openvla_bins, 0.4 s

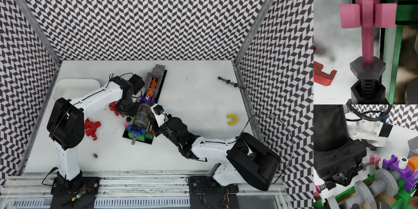R -26 51 835, -64 -49 59, 75 -56 35, 18. L -132 50 911, 1 49 87, 97 22 -13, 23. Camera 880, 1 -52 -85

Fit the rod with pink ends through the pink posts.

128 128 128 128 128 128 42 129 125 130 131 129 127 92
